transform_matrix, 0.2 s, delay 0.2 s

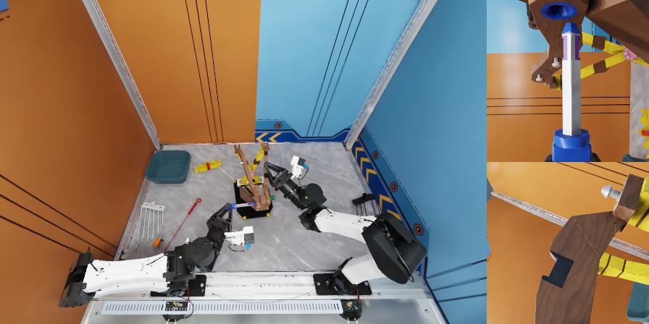R 337 -31 296, 69 67 28, 40 -3 -92, 29. L 186 108 261, 94 -34 0, 0 1 -100, 22. Camera -129 51 876, 64 1 -76, 0 -100 -1
right matrix: 0.605 0.401 0.688 0.337 -0.742 -0.027 0.670 -0.031 0.287 -0.916 0.281 0.296; gripper: 0.029
left matrix: -0.342 0.000 0.940 0.186 -0.940 0.012 -0.342 0.108 -0.012 -1.000 -0.005 0.261; gripper: 0.022

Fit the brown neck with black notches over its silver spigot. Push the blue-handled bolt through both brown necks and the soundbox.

right matrix: 0.605 0.401 0.688 0.337 -0.742 -0.028 0.669 -0.031 0.288 -0.915 0.281 0.296; gripper: 0.000
left matrix: -0.342 0.001 0.940 0.185 -0.939 -0.023 -0.342 0.109 0.022 -1.000 0.009 0.265; gripper: 0.000
